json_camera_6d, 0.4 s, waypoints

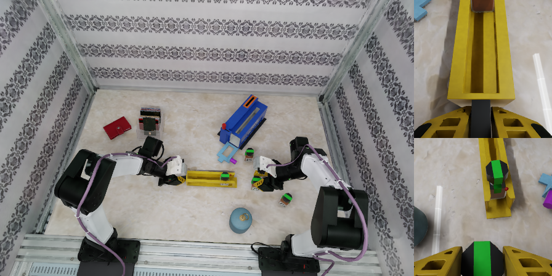R 180 150 910, -72 32 61, 12 -82 56, 30. L -94 156 994, 75 37 55, -4 86 -52, 12. Camera 954, 1 -53 -85
{"right": {"position": [0.180, 0.150, 0.910], "rotation": [-0.681, -0.477, -0.555, 0.115, -0.819, 0.563], "gripper": 0.030}, "left": {"position": [-0.094, 0.156, 0.994], "rotation": [0.658, -0.364, -0.659, -0.043, 0.856, -0.516], "gripper": 0.012}}

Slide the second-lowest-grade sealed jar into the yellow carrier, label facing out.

{"right": {"position": [0.152, 0.134, 0.942], "rotation": [-0.641, -0.421, -0.642, 0.039, -0.853, 0.521], "gripper": 0.000}, "left": {"position": [-0.094, 0.156, 0.994], "rotation": [0.658, -0.363, -0.659, -0.044, 0.856, -0.515], "gripper": 0.000}}
